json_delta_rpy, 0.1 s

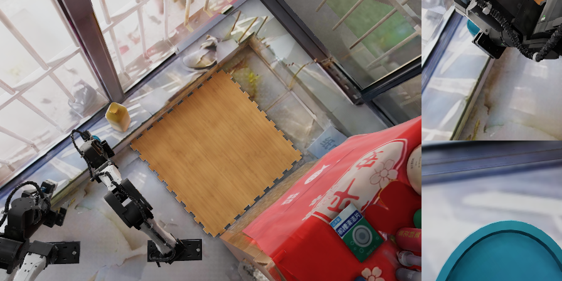R 410 90 187, 51 27 -81, 54 -84 6, 54. L 199 161 500, 57 -26 -78, -41 -91 0, 93. Camera 166 -190 1747, 17 -12 -98, -1 -99 12

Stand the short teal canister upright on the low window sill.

{"right": {"position": {"x": -0.1, "y": -0.3, "z": 0.4}, "grip": 0.51}, "left": {"grip": 1.00}}
